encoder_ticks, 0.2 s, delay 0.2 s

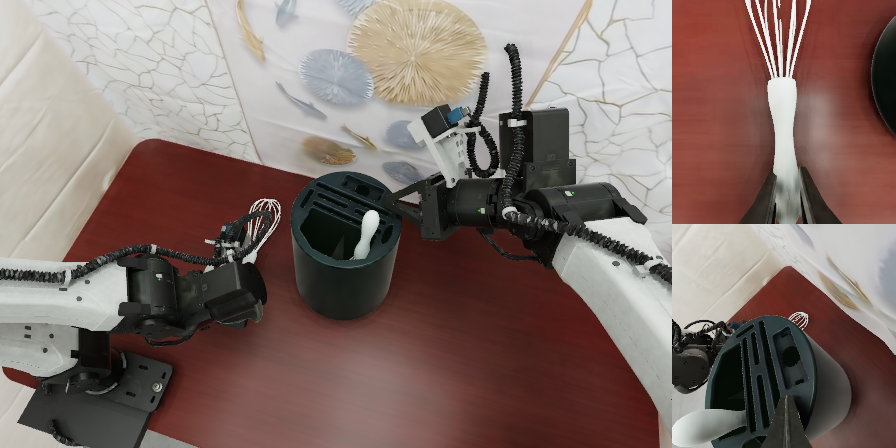R joints 23 83 65 -31 -47 -5, 286 -55 225, 12 85 -52, 76 -42 -50, 0. L joints -59 70 26 -28 -24 -56, 171 159 29, 49 -3 -87, 0 -100 3, 16. Camera -28 -64 717, 46 13 -88, 27 -96 0
2313,2998,2789,1691,1516,1991,0,1380,2846,2343,1728,1777,1414,16

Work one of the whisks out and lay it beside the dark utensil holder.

2310,3006,2767,1669,1562,1995,0,1391,2875,2326,1732,1804,1427,15
